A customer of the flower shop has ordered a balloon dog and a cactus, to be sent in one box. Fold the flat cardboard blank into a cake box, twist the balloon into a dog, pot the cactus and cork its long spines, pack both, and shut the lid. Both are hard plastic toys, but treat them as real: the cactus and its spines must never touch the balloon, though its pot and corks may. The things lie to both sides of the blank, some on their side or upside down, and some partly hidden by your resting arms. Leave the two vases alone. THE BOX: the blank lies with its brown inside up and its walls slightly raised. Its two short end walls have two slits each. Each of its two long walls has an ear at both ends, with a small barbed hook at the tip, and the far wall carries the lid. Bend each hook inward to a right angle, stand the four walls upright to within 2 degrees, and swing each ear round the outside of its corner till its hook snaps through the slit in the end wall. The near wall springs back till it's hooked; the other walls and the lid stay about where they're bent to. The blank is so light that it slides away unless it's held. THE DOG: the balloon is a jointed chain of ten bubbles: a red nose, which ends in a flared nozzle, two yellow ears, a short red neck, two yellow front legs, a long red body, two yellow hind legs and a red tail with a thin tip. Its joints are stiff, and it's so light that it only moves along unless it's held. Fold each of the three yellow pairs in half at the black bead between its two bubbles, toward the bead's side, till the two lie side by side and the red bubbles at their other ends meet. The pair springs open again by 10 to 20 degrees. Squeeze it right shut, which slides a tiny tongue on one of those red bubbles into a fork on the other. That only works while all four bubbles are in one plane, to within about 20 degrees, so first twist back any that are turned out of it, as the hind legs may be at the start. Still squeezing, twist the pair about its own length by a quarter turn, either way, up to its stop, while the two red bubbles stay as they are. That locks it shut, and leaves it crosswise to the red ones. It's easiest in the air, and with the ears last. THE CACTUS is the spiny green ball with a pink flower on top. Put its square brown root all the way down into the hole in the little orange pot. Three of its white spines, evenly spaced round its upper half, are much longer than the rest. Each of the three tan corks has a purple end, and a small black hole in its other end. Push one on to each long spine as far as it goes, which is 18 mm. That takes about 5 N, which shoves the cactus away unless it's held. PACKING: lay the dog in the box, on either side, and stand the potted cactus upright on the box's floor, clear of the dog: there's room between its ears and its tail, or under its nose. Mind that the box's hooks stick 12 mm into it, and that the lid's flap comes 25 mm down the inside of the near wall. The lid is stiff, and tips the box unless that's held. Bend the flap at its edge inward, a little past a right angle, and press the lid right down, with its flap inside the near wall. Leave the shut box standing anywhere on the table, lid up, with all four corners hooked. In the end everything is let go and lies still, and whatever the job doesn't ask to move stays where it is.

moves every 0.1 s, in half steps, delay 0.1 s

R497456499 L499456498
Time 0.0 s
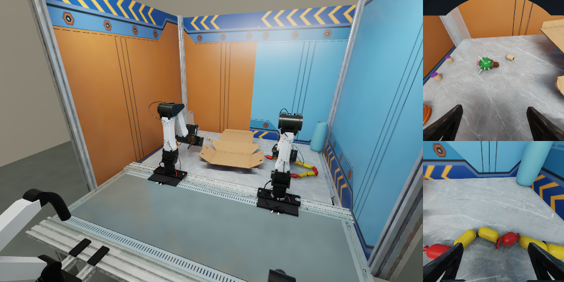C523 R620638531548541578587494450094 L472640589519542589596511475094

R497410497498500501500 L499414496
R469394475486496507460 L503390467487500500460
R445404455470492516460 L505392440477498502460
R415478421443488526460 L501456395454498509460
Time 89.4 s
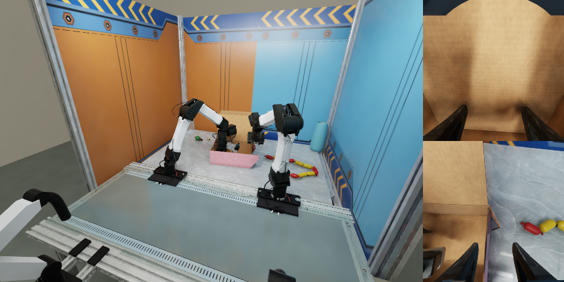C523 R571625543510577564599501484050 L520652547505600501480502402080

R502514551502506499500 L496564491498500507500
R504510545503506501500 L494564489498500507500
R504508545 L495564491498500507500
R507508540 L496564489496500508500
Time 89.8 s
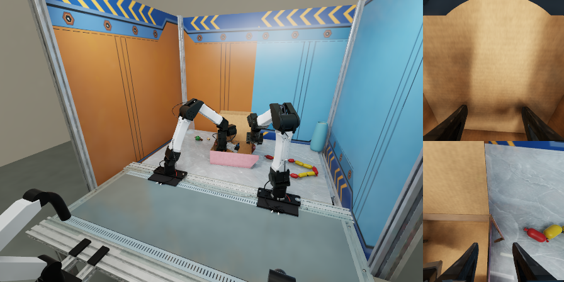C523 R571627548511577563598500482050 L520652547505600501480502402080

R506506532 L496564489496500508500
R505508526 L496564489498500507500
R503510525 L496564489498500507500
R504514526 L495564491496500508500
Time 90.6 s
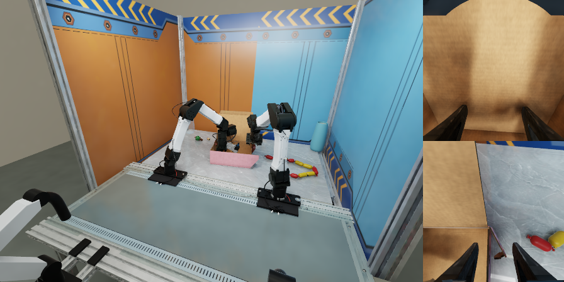C523 R572630553512576563598500481050 L520652547505600501480502402080

R502502516 L496564491498500507500
R502502516 L495564491498500507500
R501504515 L496564491498500507500
R501504515 L496564489498500507500
R501504515 L495564491498500507500
R501504515 L495564491498500507500
R501504515 L496564489498500507500
R501504515 L496564489498500507500
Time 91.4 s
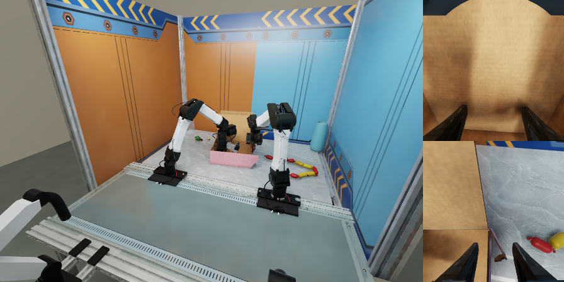C523 R572630554512576564598501480050 L520652547505600501480502402080

R500504511 L494564489496500508500
R498504505 L495564491496498508500
L496564489498500507500
L496564489498500507500
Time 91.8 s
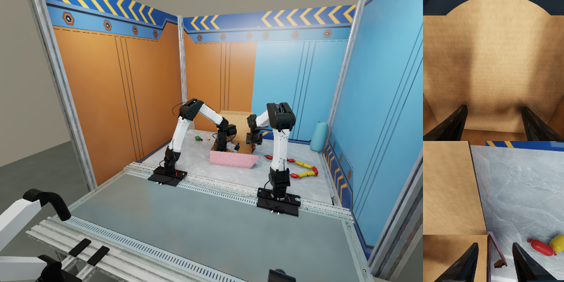C523 R572631555513576564598501480050 L520652547505600501480502402080

L496564489498500507500
R492500501500500500477 L495564491498500507500
R487500500500500500477 L495564491498500507500
R487500500500500500488 L496564489498500507500
R491502499 L496564489498500507500
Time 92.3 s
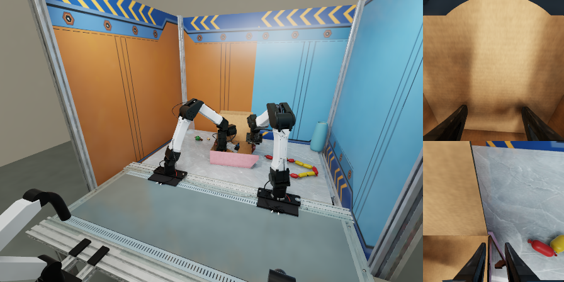C523 R572630555512576564598501480028 L520652547505600501480502402080

R487502499500500500480 L495564491496500508500
R482502498498500501480 L495564491498500507500
R482502498498500501483 L494564489498500507500
R492504496497502499492 L494564489499498509500
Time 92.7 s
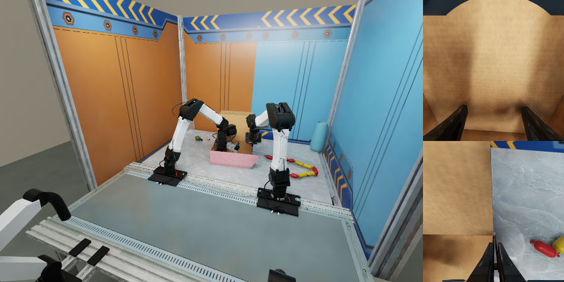C523 R570630556512576564598501481007 L520652547505600501480502402080

R498504494 L494564489499498509500
R498504494 L495564491499500509500
R499504496 L495564491499498509500
R499504496 L494564489499498509500
R498504494 L495564491499500509500
R499504496497500499526 L495564491499500509500
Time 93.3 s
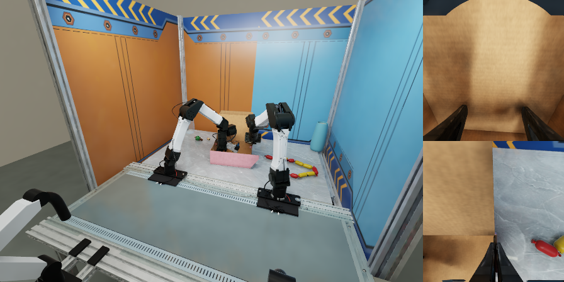C523 R570630556512576564598501480005 L520652547505600501480502402080

R499504496497500499526 L495564491499498509500
R498504494497500499519 L494564489499498509500
R496504495 L494564489499498509500
R496504495 L495564491499500509500
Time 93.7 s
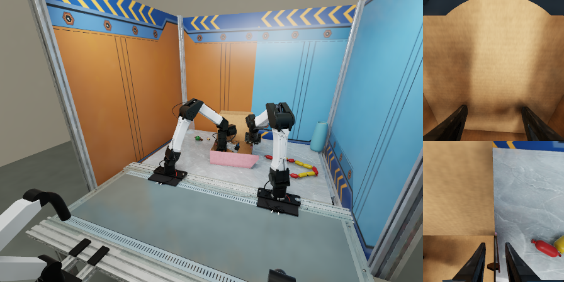C523 R570630556512576564598501480030 L520652547505600501480502402080

R498504494 L495564491499498509500
R497478475 L495564491499498509500
R498452456 L494564489499500509500
R499450445 L495564491499500509500
R499450445 L495564491499498509500
R502472448 L494564489499498509500
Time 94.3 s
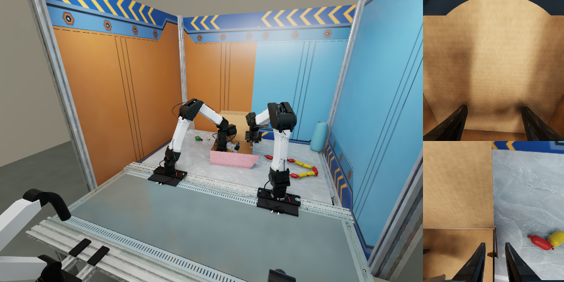C523 R570625553511575565598502481030 L520652547505600501480502402080

R504500447492502496500 L495564491499500509500
R506512447490504495500 L495564491499498509500
R505508451492504496500 L494564489499498509500
R507500455495504498500 L495564491499498509500
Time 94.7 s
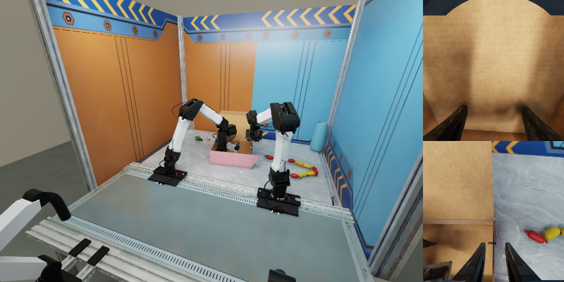C523 R569622549511575565598502481030 L520652547505600501480502402080

R507498457 L495564491499500509500
R507498461 L495564491499500509500
R506502466495502498500 L495564491499498509500
R506506470495502498500 L495564491499498509500
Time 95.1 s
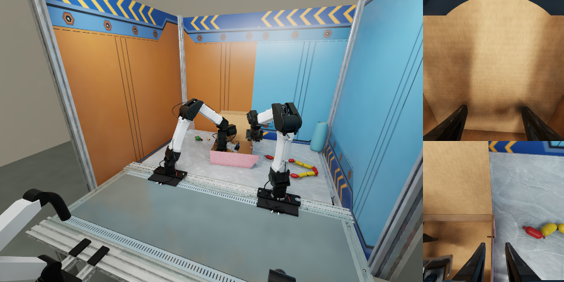C523 R569621546511575565598502481030 L520652547505600501480502402080

R505508473495502498500 L495564491499500509500
R505508473495502498500 L494564489499498509500
R505506474495502498500 L495564491499498509500
R505506474495502498500 L495564491499498509500
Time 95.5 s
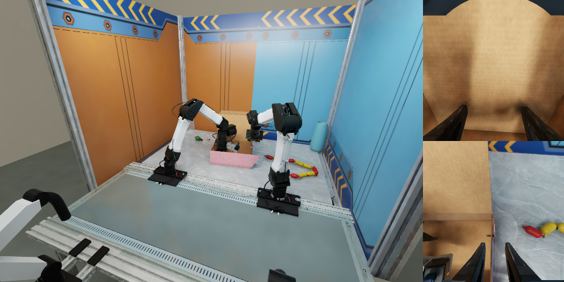C523 R570621546511575565598502481030 L520652547505600501480502402080

R505506474495502498500 L495564491499500509500
R504504475 L495564491499500509500
R504504475 L495564491499498509500
R502504478 L495564491499498509500
R504504482 L495564491499500509500
R504504482 L494564489499500509500
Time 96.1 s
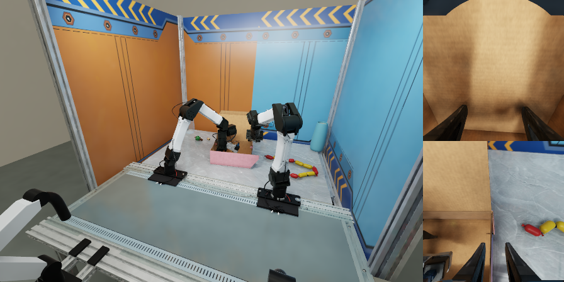C523 R570621545511576564598502481030 L520652547505600501480502402080

R504504483 L495564491499498509500
R504504483 L495564491499498509500
R504504483 L494564489499500509500
R504504483 L495564491499498509500
R503502484 L495564491499498509500
R504502488 L494564489499500509500
R501502491 L495564491499500509500
R501502491 L495564491499498509500
